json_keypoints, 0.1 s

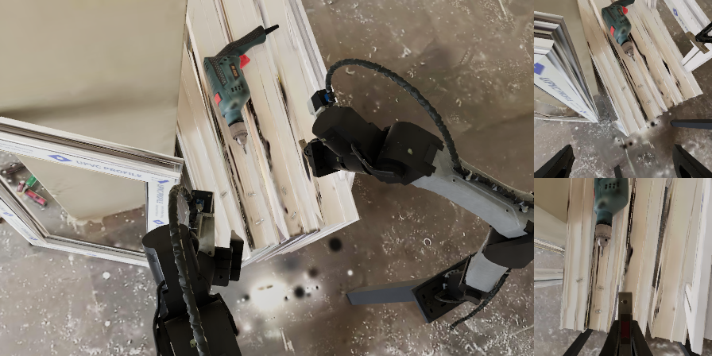R 398 -51 814, 44 6 -90, -7 -99 -10, 12. L 328 214 875, 49 -45 -74, -54 -83 15, 87. Camera 242 326 1622, 16 -31 -94, -44 -87 22
{"right": {"points": [346.1, -58.8, 921.8, 399.5, -35.5, 815.7, 397.3, -67.1, 812.4]}, "left": {"points": [269.2, 268.6, 964.4, 299.3, 169.5, 883.4, 357.1, 258.6, 867.2]}}

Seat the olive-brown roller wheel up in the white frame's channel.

{"right": {"points": [354.5, -65.5, 928.1, 407.8, -69.4, 820.2, 406.0, -89.3, 821.9]}, "left": {"points": [252.7, 291.5, 978.1, 290.4, 202.7, 888.6, 333.3, 300.7, 874.5]}}
